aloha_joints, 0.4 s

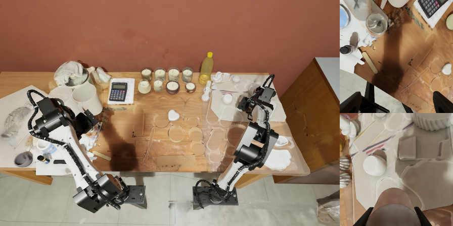R joints -28 108 80 -29 -17 6, 442 -405 113, 61 0 -80, -39 -87 -30, 50. L joints 39 74 88 -85 16 -9, 221 342 266, 42 -1 -91, 64 -70 31, 93. Camera -110 -14 948, 51 2 -86, 2 -100 -1
[0.687, 1.291, 1.536, -1.480, 0.283, -0.153, 0.99, -0.497, 1.882, 1.401, -0.501, -0.296, 0.098, 0.54]

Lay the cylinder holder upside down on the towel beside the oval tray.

[0.834, 1.326, 1.587, -1.400, 0.086, -0.018, 1.00, -0.499, 2.098, 1.622, -0.633, -0.097, -0.015, 0.37]
